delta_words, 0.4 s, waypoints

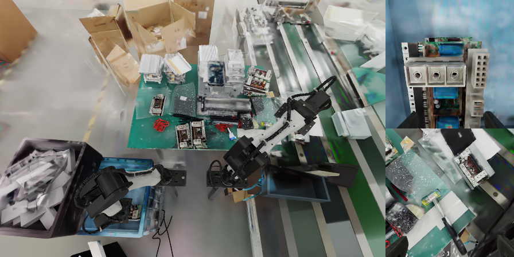R 453 665 391, 38 83 40, 72 0 -69, 94. L -335 1035 42, -19 98 2, 4 -1 100, 68. Camera 905, 2 89 46, 100 -2 0

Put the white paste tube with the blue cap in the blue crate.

R right 1 up 1 away 1 tipaway 0 open 1 L right 4 up 12 away 2 tipnear 1 open 1
